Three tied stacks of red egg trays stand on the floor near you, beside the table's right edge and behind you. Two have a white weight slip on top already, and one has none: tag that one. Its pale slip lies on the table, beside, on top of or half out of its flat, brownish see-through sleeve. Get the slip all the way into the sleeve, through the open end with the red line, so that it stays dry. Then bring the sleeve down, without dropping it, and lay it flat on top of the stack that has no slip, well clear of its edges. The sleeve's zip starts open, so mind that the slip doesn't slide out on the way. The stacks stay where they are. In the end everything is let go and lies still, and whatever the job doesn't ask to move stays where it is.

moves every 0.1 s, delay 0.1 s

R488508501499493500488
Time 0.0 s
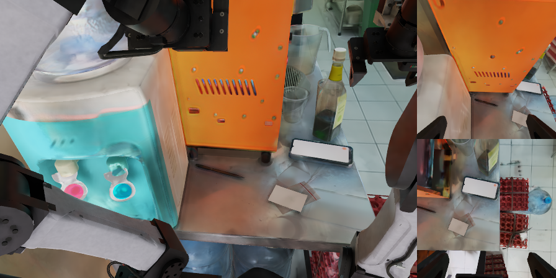C537 R574566371505590544599501486092 L491535365516547587598498483092

R477516502498486500488
R457533505497473500493
R444540506498464499500
R437548507498458499500
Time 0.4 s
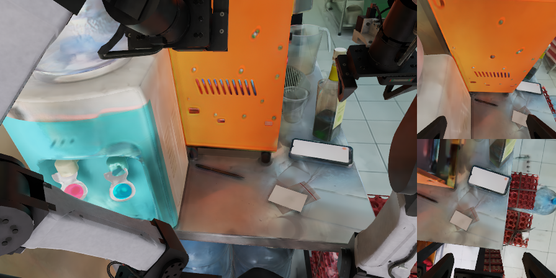C537 R566575371498593537600502501080 L491535365516547587598498483092

R438550510498456499500
R444556512498456498500
R449561513497457497500
R456571513495458495500
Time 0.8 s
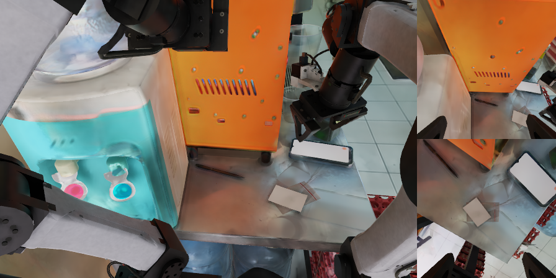C537 R547594371486596524590502544080 L491535365516547587598498483092

R462575512494460494500
R471573511495464492500
R478570511496468490500
R487555511499476491500
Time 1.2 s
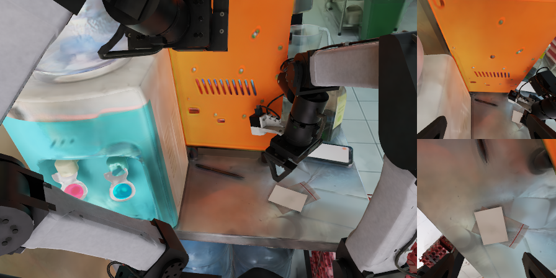C537 R536617372485599507570505572080 L491535365516547587598498483092

R493542509500482492500
R499521508502489495500
R500509505502493497500
R501503501500496498500
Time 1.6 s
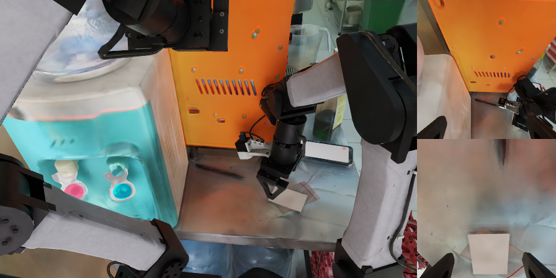C537 R533632375492600504554502584080 L491535365516547587598498483092

R501503498499497498500
R501503496498497498500
R501503495498497499500
R501503495497498499500
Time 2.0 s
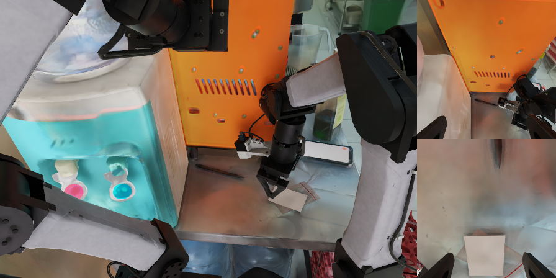C537 R533632375492600505552500585080 L491535365516547587598498483092

R501503496
R501502496
R501500497
R501499497
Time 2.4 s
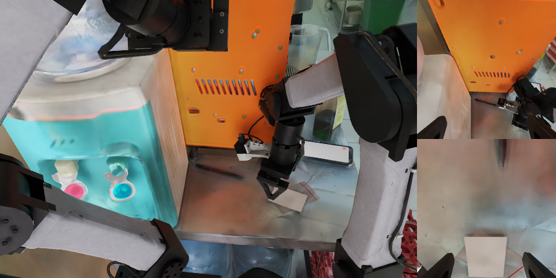C537 R533633375493600504551500586080 L491535365516547587598498483092

R501499498
R501499497
R501499497
R500499498
R500499498
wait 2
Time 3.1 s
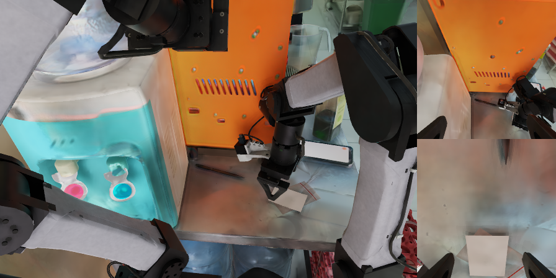C537 R533633374493600503551501586080 L491535365516547587598498483092

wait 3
R497500502
R494500503
R494503503
R496505504
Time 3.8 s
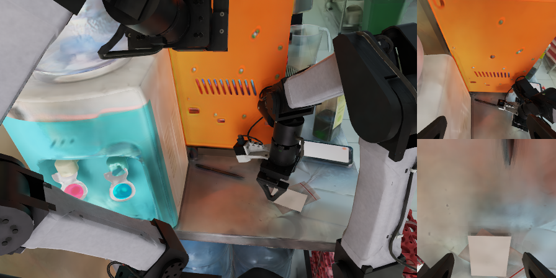C537 R532633374493600502550502587080 L491535365516547587598498483092

R498508504
R499510505
R499512505502502500500
R499515506503502501500
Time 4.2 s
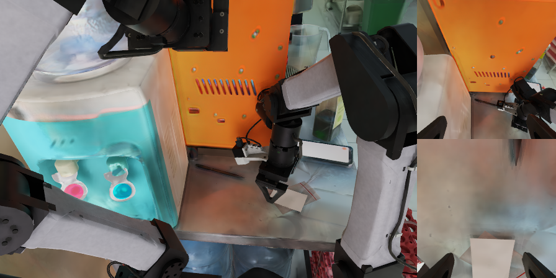C537 R532634373494600501549503587080 L491535365516547587598498483092

R499516505503502501495
R499516506503502501495
R498513507503502501500
R498512508503502501500
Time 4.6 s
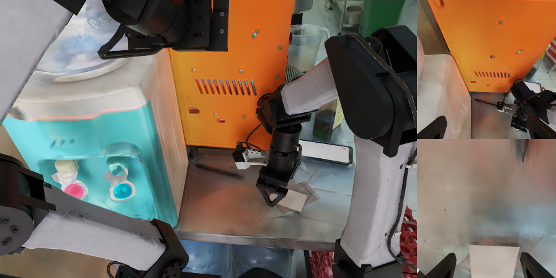C537 R532637373494600500549503587076 L491535365516547587598498483092

R498509507503502501495
R499507506503502501495
R499506505503502501495
R499505505503502501495
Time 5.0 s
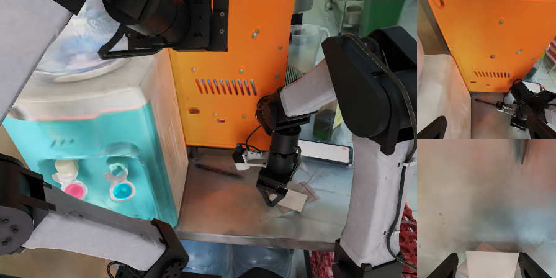C537 R532639374494600501549503587071 L491535365516547587598498483092

R499505505502502501495
R499505505502502501495
R499504504502502500495
R500503503501502500495
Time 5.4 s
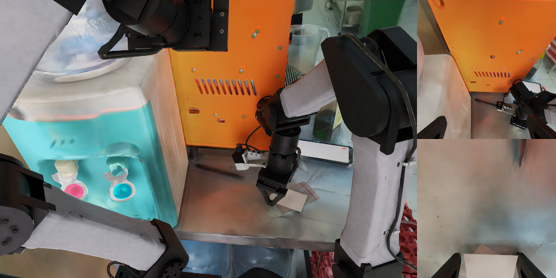C537 R532640374493600502550502587064 L491535365516547587598498483092

R500502502501501500495
R500501501500501500495
R500501500500500500495
R500501499500500500495
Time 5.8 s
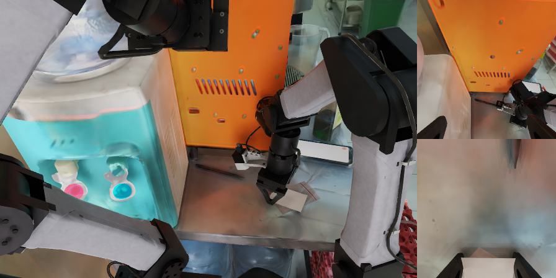C537 R531640375493600503551501586056 L491535365516547587598498483092

R500501499500500500495
R500501498499500500495
R500501498499500500495
R500501498499500500508
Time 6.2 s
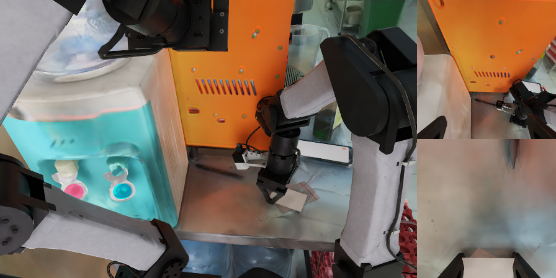C537 R531640375493600503551500586055 L491535365516547587598498483092

hold
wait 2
R501492497500502501500
R502484496500503502500
R510479494501515502500
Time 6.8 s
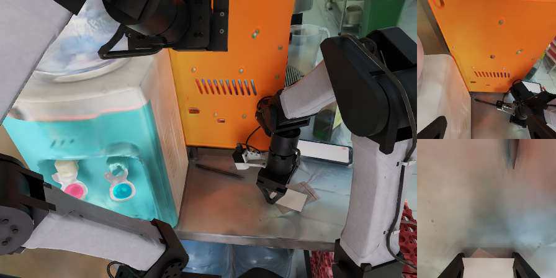C537 R531640375493600503551500586055 L491535365516547587598498483092

R516474492501526502500
R522473492502538502500
R525476493502544502500
R526482492501547501500 L510510501498505501500
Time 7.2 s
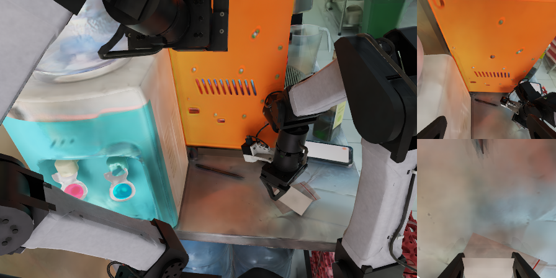C537 R535636374493600507570500571055 L491535365516547587598498483092

R528485492500548500500 L519521502496510501500
R528487494500549500500 L537540503493520502500
R530487495501550499500 L549550503492527502500
R531488497502550499500 L558557503492532501500
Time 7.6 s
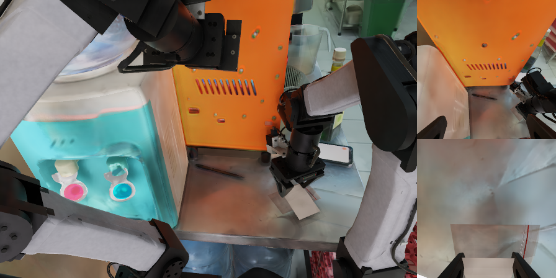C537 R542635372495599509595502533055 L497547366520555581597502475092

R532488500502550498500 L562555502493535500500
R533488504502550498500 L561555502494535499500
R533488507502550498500 L559554503495535499500
R534488510502550497500 L555557503496534499500
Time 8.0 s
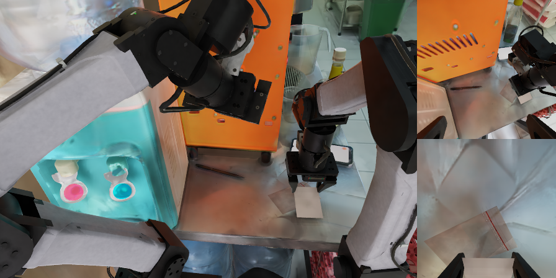C537 R550635372500600509599502485055 L511571367536568563586502449092

R535488514502549497500 L552559504497533499500
R536489516502549497500 L548563504498531499500
R537489515502550496500 L543563505500530499500
R538491515501550496500 L538563506501528498500
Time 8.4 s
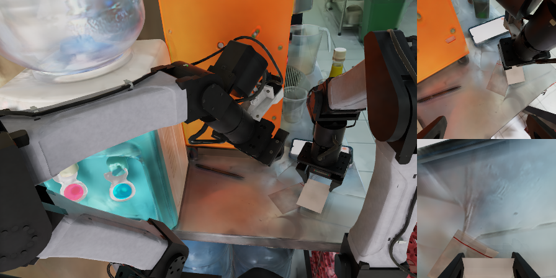C537 R559635376505599509581501441055 L522597367546578543569500427092

R540493516501550495500 L536562507502527497500
R541495517500547494500 L532560508503524497500
R540497517500545494500 L529557508504522496500
R533495513499537494500 L524539508506518494500
